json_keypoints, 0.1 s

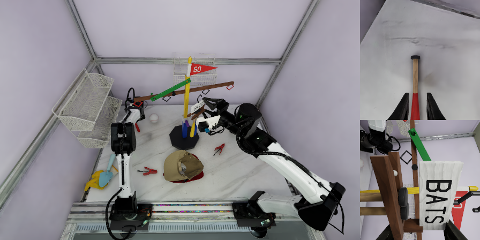R 326 -39 429, 72 69 -2, 7 -5 100, 57. L 580 379 47, 47 38 -80, 44 -88 -16, 24. Camera -130 74 885, 64 -2 -77, -1 -100 1
{"right": {"points": [238.9, -121.8, 431.2, 322.8, -37.0, 390.4, 328.3, -40.6, 467.5]}, "left": {"points": [523.9, 333.8, 142.5, 589.6, 360.0, 43.1, 570.1, 398.9, 50.2]}}

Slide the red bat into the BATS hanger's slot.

{"right": {"points": [238.8, -121.7, 431.2, 323.2, -37.3, 395.7, 327.9, -40.4, 462.4]}, "left": {"points": [536.4, 346.4, 115.3, 603.5, 370.0, 16.2, 584.8, 409.6, 22.9]}}
